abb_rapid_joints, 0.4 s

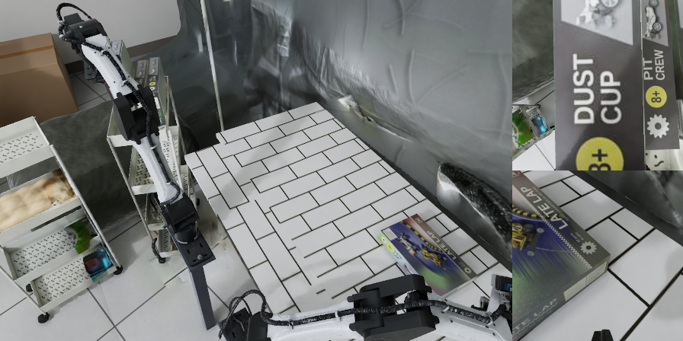R joints -37 143 119 -44 -59 -70, 518 -400 79, 67 57 -48, 68 -73 9, 0. L joints 98 118 143 -88 19 26, -8 641 298, 26 48 -84, 91 -40 6, 34. Camera -142 -441 930, 36 59 -72, 85 -52 0
T_ROB_R: MoveAbsJ [-37.0,142.9,119.0,-43.8,-59.1,-70.5], vmax, fine, tool0;
T_ROB_R: g_MoveTo 0.0;
T_ROB_L: MoveAbsJ [97.8,118.0,143.2,-87.6,18.7,25.8], vmax, fine, tool0;
T_ROB_L: g_MoveTo 33.9;

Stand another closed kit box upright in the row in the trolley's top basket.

T_ROB_L: MoveAbsJ [94.1,118.4,137.9,-82.6,17.0,22.9], vmax, fine, tool0;
T_ROB_L: g_MoveTo 27.4;
